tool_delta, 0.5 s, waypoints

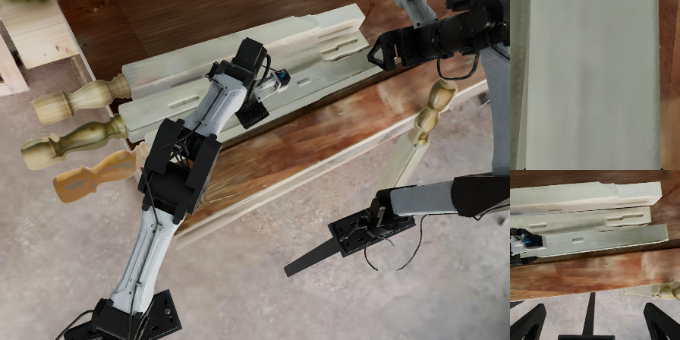R 379 585 510, -21 88 43, 92 2 40, 95. L 150 862 515, 36 90 27, 51 5 -86, 58. Camera 896, 17 91 38, 98 -18 0

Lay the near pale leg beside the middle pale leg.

R500500500 L480516514493493500460
